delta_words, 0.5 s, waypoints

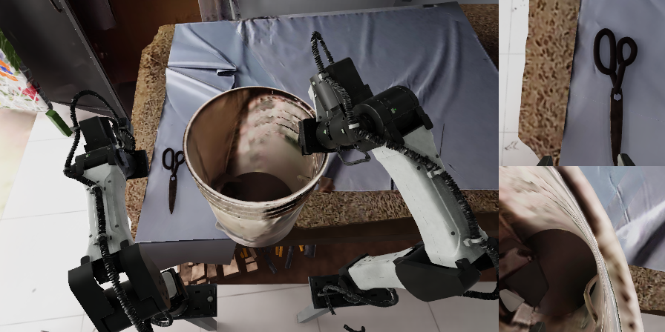R 137 513 386, -16 86 48, 98 9 18, 52. L -302 664 416, -7 84 54, 99 0 13, 42. Camera 853, 0 85 53, 100 0 0

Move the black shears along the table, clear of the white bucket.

R right 11 up 26 away 8 tipaway 6 cw 1 tipright 1 open 6 L right 0 tipaway 0 open 1
